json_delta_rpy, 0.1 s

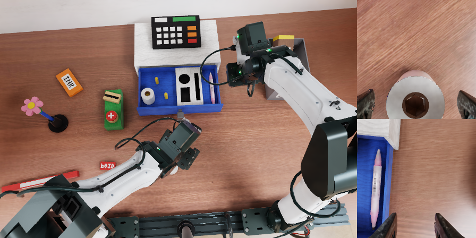R 429 -182 119, 37 1 -93, 7 -100 2, 34. L 232 8 43, 33 -27 -91, -63 -77 0, 71. Camera 72 30 786, 32 -2 -95, -7 -100 0

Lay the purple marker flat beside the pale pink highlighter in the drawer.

{"right": {"position": {"x": -7.8, "y": -27.1, "z": 0.4}, "rotation": {"roll": -0.2, "pitch": 0.0, "yaw": 2.0}}, "left": {"position": {"x": -0.5, "y": -0.1, "z": 0.2}, "grip": 0.74}}
